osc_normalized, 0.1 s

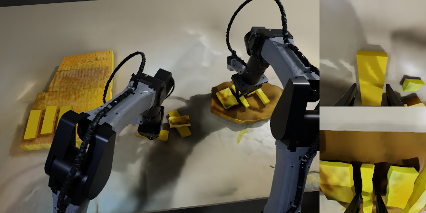R 449 -321 60, 1 0 -100, 26 -96 0, 25. L 358 6 23, 0 -2 -100, 96 -30 0, 45. Camera 23 22 707, 53 -6 -84, -12 -99 0

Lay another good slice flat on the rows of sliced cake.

[0.000, 0.000, 0.000, 0.000, 0.000, 0.000, 0.46, 0.000, 0.000, 0.000, 0.000, 0.000, 0.000, 0.04]
